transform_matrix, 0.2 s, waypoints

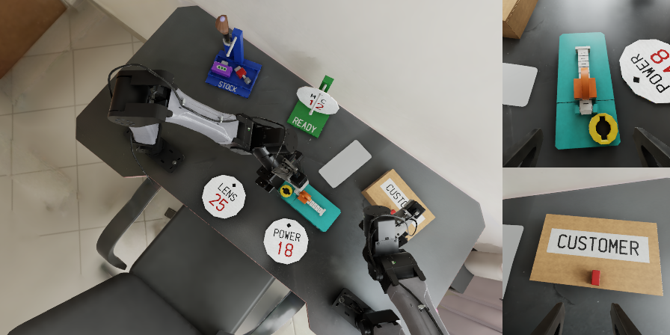R 246 -261 93, 65 -9 -75, -13 -99 1, 44. L 164 5 67, -5 -72 -70, -100 7 -1, 91. Camera -6 7 952, 15 12 -98, 63 -78 0
right matrix: 0.747 -0.127 0.653 0.246 -0.087 -0.992 -0.093 -0.261 0.659 0.012 -0.752 0.093; gripper: 0.044
left matrix: -0.057 -0.997 -0.049 0.164 -0.694 0.075 -0.716 0.005 0.718 -0.007 -0.696 0.067; gripper: 0.091

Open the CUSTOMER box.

right matrix: 0.683 -0.240 0.690 0.251 -0.176 -0.971 -0.163 -0.267 0.709 -0.010 -0.705 0.083; gripper: 0.040
left matrix: -0.013 -0.999 -0.034 0.166 -0.754 0.032 -0.656 0.033 0.656 0.018 -0.754 0.080; gripper: 0.092
